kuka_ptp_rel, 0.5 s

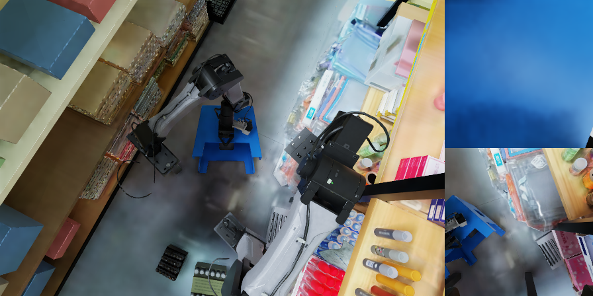R joints 15 78 99 -85 7 13, 275 -176 783, 45 0 -89, 0 -100 0, 92. L joints -10 157 78 -34 27 41, 260 111 266, -43 -37 -82, -58 -58 57, 62. Camera 30 -104 1359, 17 17 -97, 71 -71 0

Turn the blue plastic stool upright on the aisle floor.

L: PTP_REL {A1 -0.04, A2 -5.74, A3 -3.13, A4 1.10, A5 -1.36, A6 -1.04}
L: GRIP(21.5)
